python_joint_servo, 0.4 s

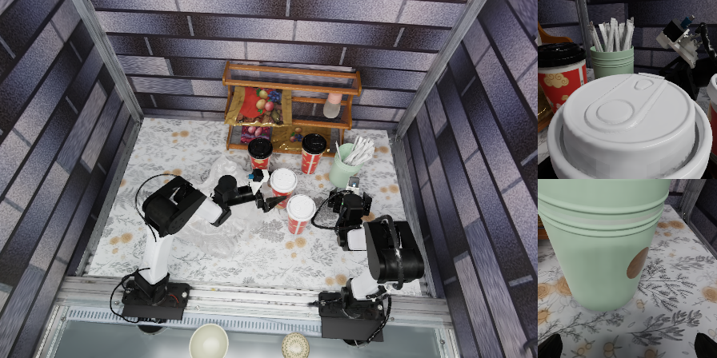R joints 6 91 18 48 18 1, 370 -320 80, 89 -22 -40, -19 -97 12, 95. L joints -35 120 47 72 35 0, 348 -57 136, 34 -94 -1, -94 -34 0, 95. Camera -161 -34 1002, 53 1 -85, 6 -100 2
right.servo_j([0.108, 1.583, 0.318, 0.844, 0.309, 0.009])
right.gripper.move(0.095)
left.servo_j([-0.609, 2.096, 0.822, 1.265, 0.607, 0.004])
left.gripper.move(0.095)

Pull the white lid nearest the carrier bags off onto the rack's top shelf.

left.servo_j([-0.617, 2.111, 0.841, 1.235, 0.592, 0.004])
